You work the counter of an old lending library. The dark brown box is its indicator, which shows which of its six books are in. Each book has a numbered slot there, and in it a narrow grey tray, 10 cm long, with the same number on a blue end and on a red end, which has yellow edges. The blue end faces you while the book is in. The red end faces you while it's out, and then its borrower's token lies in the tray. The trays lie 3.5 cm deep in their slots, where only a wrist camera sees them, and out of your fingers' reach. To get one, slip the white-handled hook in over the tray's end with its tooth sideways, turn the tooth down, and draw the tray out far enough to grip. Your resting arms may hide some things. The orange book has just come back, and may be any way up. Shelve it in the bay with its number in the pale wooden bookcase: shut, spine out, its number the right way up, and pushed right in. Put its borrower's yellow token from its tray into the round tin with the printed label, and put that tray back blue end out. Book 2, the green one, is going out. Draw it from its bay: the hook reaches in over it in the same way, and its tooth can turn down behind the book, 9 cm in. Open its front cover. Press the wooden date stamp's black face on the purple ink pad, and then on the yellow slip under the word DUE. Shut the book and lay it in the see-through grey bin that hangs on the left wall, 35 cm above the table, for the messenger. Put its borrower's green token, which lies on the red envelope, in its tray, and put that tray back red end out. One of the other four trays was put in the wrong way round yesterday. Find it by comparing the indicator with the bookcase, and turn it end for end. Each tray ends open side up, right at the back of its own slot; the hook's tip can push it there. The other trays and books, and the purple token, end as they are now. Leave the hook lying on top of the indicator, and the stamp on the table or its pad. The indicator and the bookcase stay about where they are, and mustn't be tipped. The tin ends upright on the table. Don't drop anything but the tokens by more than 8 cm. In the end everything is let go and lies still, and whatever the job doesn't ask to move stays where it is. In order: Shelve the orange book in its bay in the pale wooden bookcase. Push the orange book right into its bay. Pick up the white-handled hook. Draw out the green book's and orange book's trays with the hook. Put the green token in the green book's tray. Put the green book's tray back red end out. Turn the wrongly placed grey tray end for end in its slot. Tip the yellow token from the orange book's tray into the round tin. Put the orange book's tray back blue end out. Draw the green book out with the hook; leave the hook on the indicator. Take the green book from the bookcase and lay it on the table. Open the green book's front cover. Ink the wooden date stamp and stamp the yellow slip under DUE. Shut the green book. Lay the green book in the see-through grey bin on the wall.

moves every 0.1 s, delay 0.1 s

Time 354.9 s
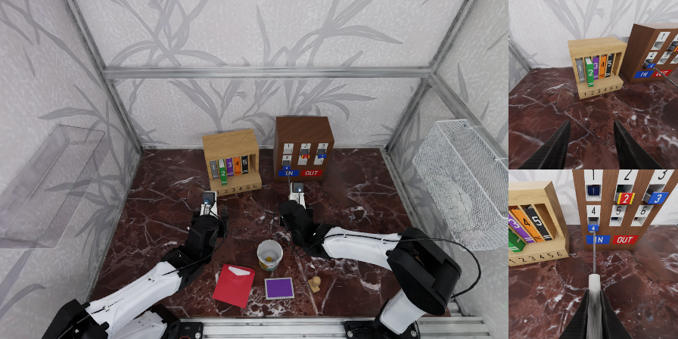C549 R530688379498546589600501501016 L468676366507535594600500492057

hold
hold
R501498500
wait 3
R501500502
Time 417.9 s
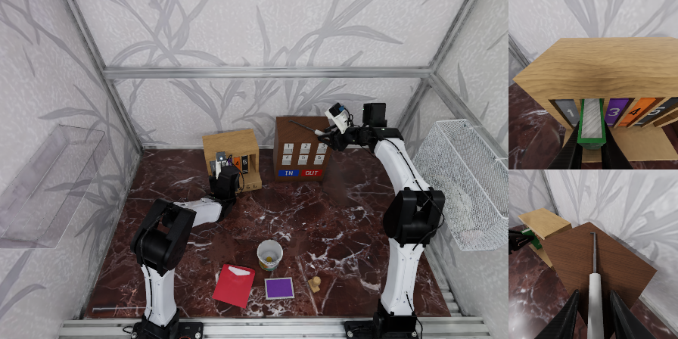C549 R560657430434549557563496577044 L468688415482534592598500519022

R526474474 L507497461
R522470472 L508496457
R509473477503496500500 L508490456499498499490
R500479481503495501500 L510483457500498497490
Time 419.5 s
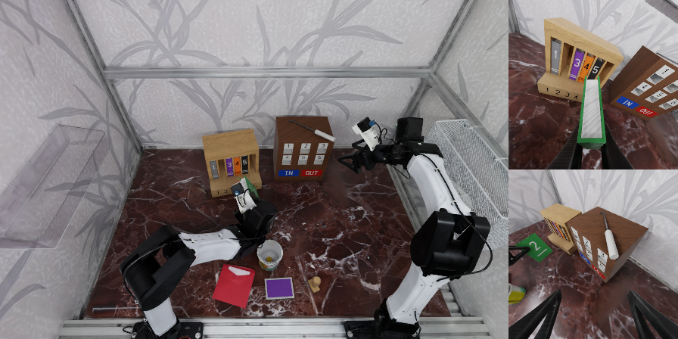C549 R574654405435552554567507574092 L496683381492531595588458521022

R481500482485503511500 L522497480506490479490
R482498484488502510500 L515496484506491483490
R481501483485503511500 L516497482506492483490
R481504483482505512500 L516497482506491483490
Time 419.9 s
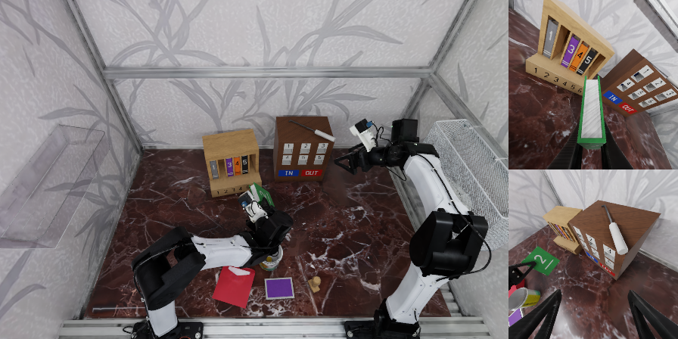C549 R571656403433554550569522569093 L505683375494528596579442522022

R479506481478506513500 L513495485505491485490
R478509480476507513500 L510496487504493488490
R478510480475507512500 L500496492503494493490
R480512481474508512500 L494498495502494497490
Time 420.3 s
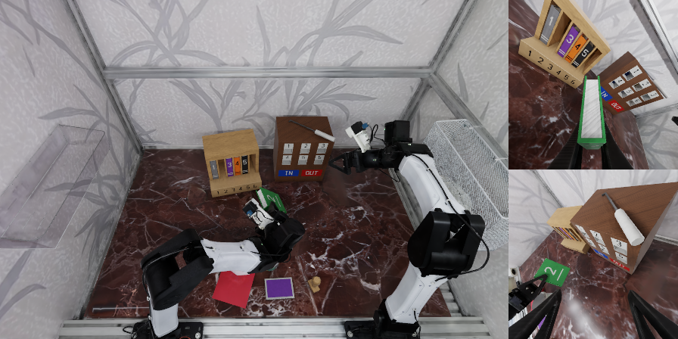C549 R565659399430557543570544556093 L512682371494525597568430523022

R480514481473508511500 L493498497502495500490
R481516481472509511500 L493498497501496501490
R481518481471509510500 L494498498501496501490
R481519481471510509500 L494498497501496501490
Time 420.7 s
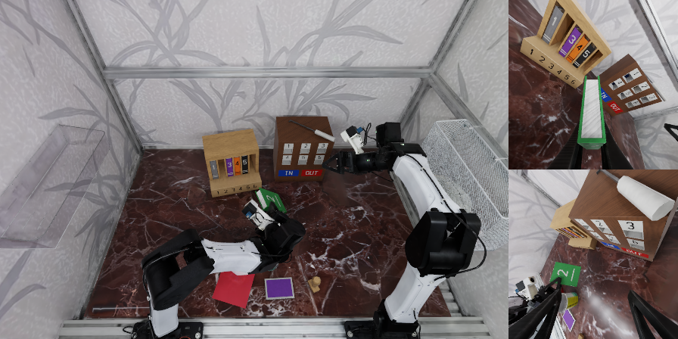C549 R560661396428559536570560540093 L511682371493525597567429523022

R482519481471510508500 L494498497501496501490
R483518480471510508500 L494498497501496501490
R484518480471510506500 L494498498501497501490
R484518479470511506500 L495498498501497501490
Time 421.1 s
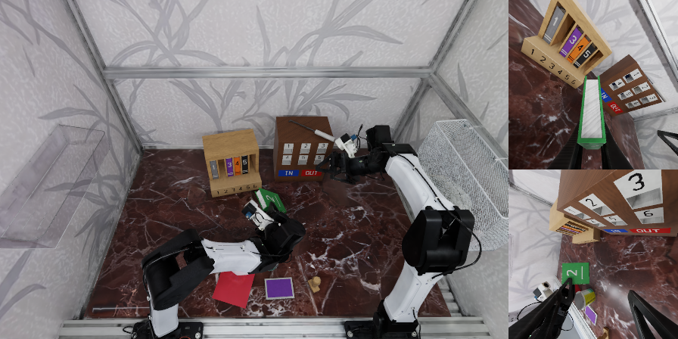C549 R555665392427562528567572516093 L511683371493525596566429524022

R484518479470511505500 L495498497501497502490
R484518478470511504500 L495498497501497502490
R485518478470511503500 L495498497501497502490
R486518477470511503500 L495498498501497501490
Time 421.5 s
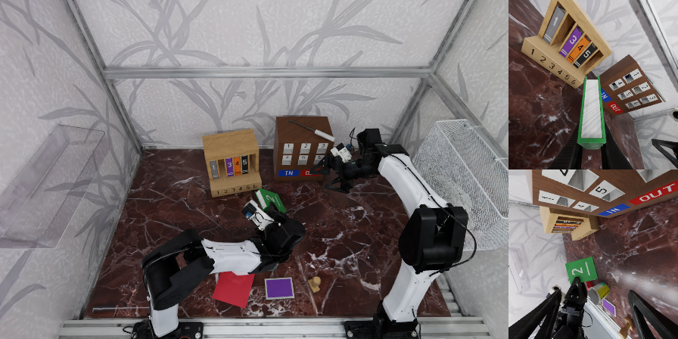C549 R550670387426565517563576486093 L511683371493525596566429524022

R486517477470512502500 L495498498501497501490
R487516476470512501500 L495498498501497502490
R487516476470512500500 L495498497501497502490
R487516475470512500500 L495498497501497501490
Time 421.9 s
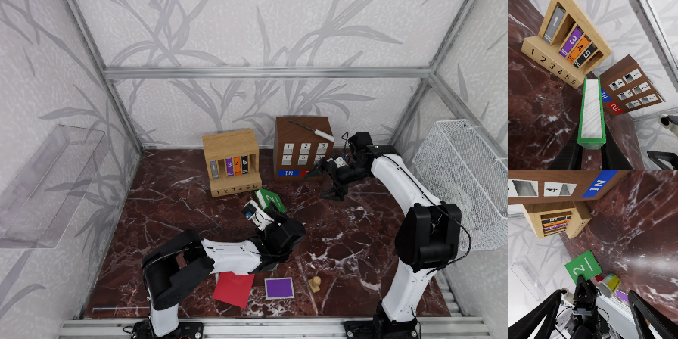C549 R546673382426567508559570460093 L511683371493525596566429524022

R488516475470512499500 L495498497501497502490
R489516474470512498500 L495498498501497502490
R489515474470512497500 L495498498501497501490
R489515473470512496500 L495498498501497502490
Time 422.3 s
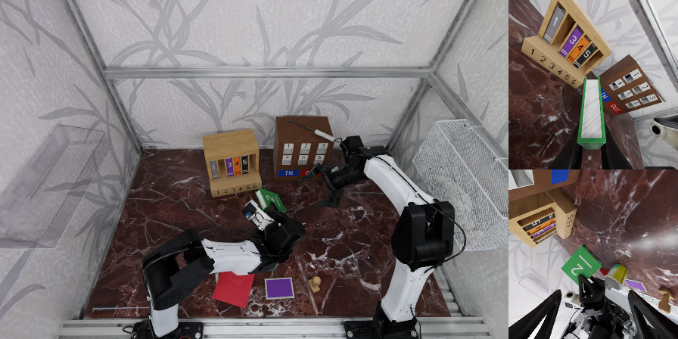C549 R542676377427568500554557438093 L511683371493525596566429524022

R490514472470512496500 L495498497501497502490
R491514472470512495500 L495498497501497502490
R492514472469512494500 L495498497501497501490
R492514472469512493500 L495498498501497502490
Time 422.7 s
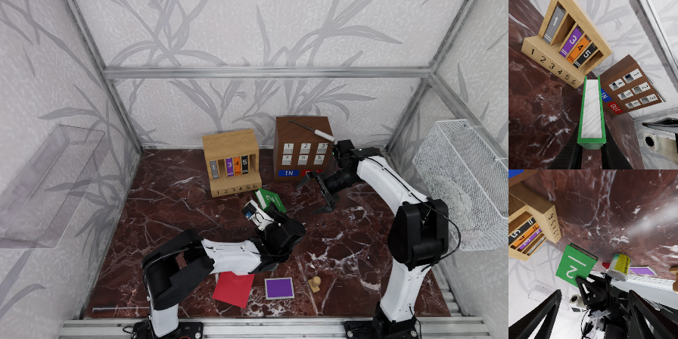C549 R538679372429570491547537420093 L511683371493525596566429524022

R492512472470512493500 L495498498501497502490
R492510473471512492500 L495498498501497502490
R490507487475511493500 L495498497501497501490
R488506500478509493500 L495497497501497501490
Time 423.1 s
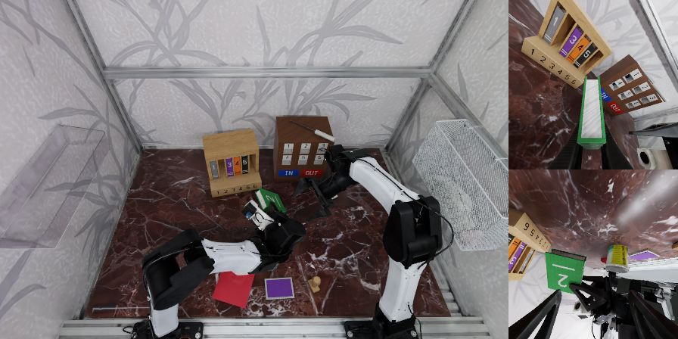C549 R535682367431570481539513409093 L511683371492525596566429524022

R486503517485506495500 L495498498501497501490
R487500521490504497500 L496498498
R490499517492502497500 L496498498
R492499511493501498500 L497498498
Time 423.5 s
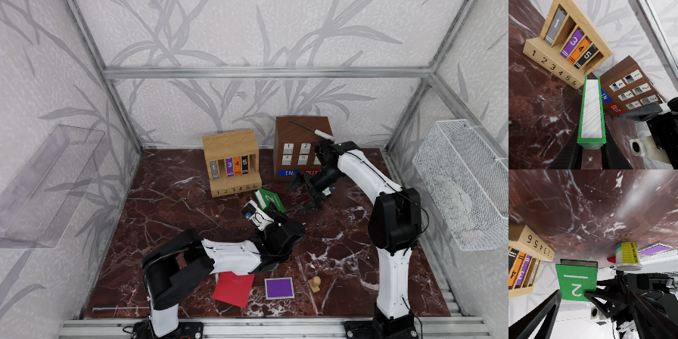C549 R530683376432570479535506406093 L510683371491525596566429524022

R495499501493500498500 L497498498
R494500496494500498500 L497498498
R493501494494500498500 L497498498
R491501496495500499500 L497498498
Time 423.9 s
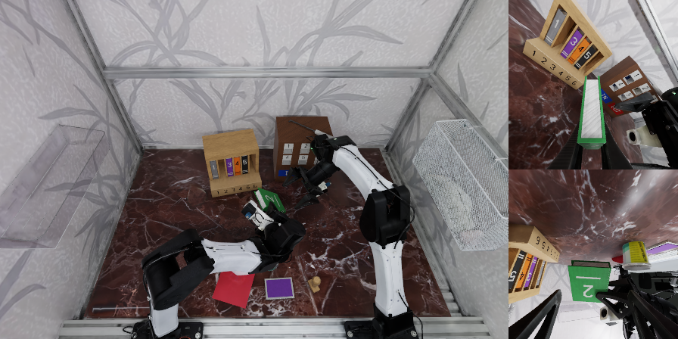C549 R528683380432570479534504406093 L510682371491525596566429524022

R491502497496499499500 L498499498
R492502497496499499500 L498499498
R495501496496500499500 L498499498
R495501492496500499500 L498499498
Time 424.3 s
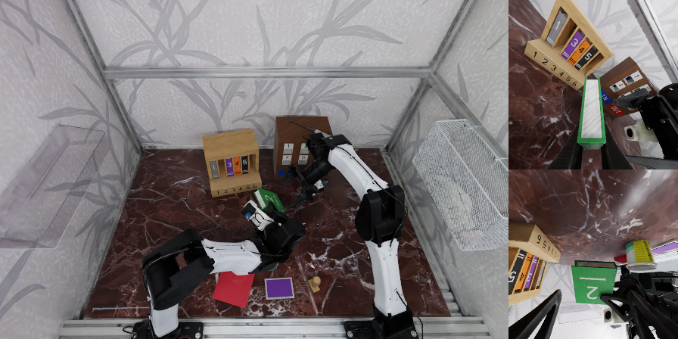C549 R525683382432570478534504406093 L510682371490525596566429525022

R494502490496500499500 L498499498
R493502489497499499500 L498499498
R495502490497499499500 L499499498
R498501491 L499499498
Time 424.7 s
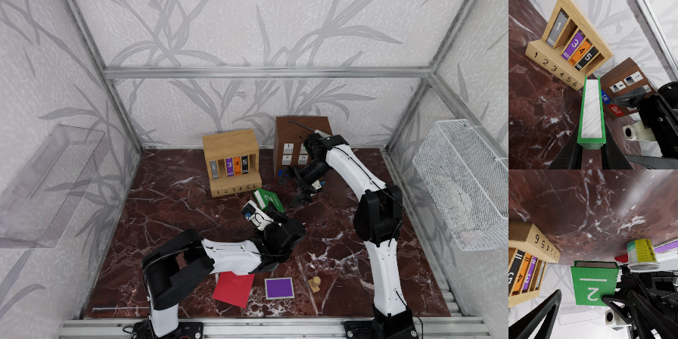C549 R523684381432570478534503406093 L510682371490524596566429525022

R500500493
R501500493
R501500493
R501500493
R501500493
R501500493
R501500493
R501500493
R501500493
R501499494
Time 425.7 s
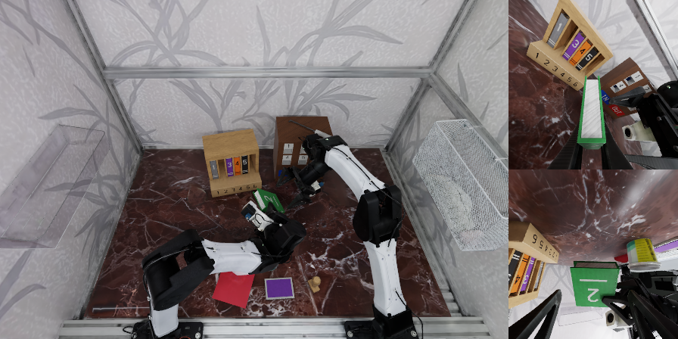C549 R523684381433570477534501406093 L510682371489524596566430525022

R500498495
R500497495
R500497495
R500496496
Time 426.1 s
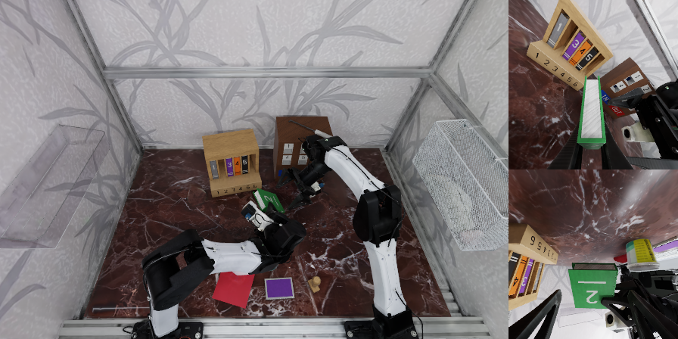C549 R523685380433570476534500406093 L510682371489524596566430525022

R500495497
R500495497
R500495497
R500495497
R500495497
R500495497
R500495497
R500495497
R500495497
R500495497
R500495498
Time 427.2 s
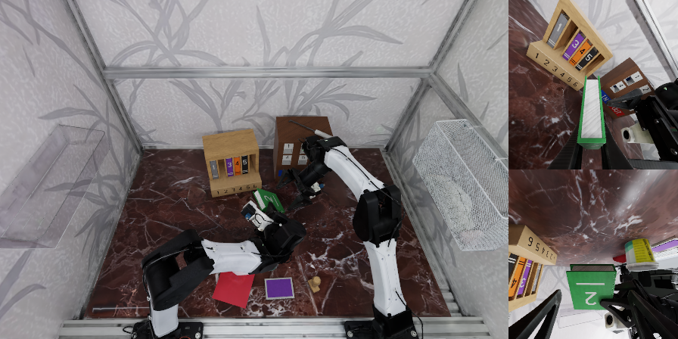C549 R523685379433570475534499406093 L510682371489524596566429525022

R500495499
R500495500
R500495500
R500495500
R500495500
R500495500
R500495500
R500495500
R500495500
R500495500
R500495500
R500496500
R500498500
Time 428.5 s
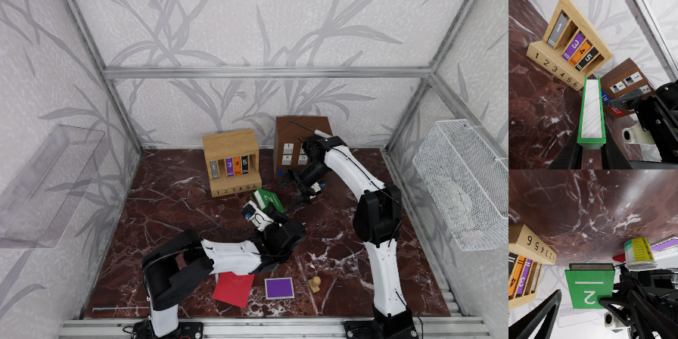C549 R523684379433570476534500406093 L510682371489524596566429525022

hold
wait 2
R498503500
R495505500
R495505500
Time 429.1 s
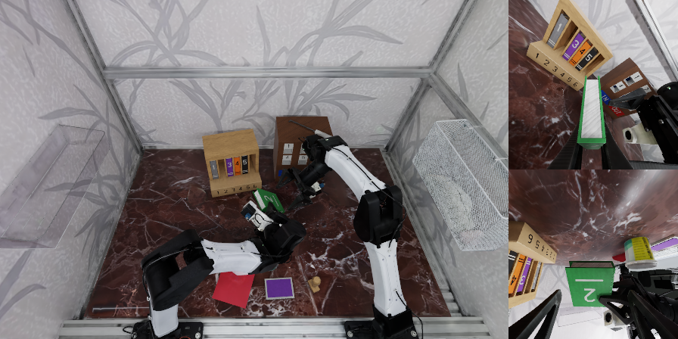C549 R523684379433570475534500406093 L510682371489524596566429525022

R494507500500500501500
R494507502
R493508502500500501500
R491506503500499502500
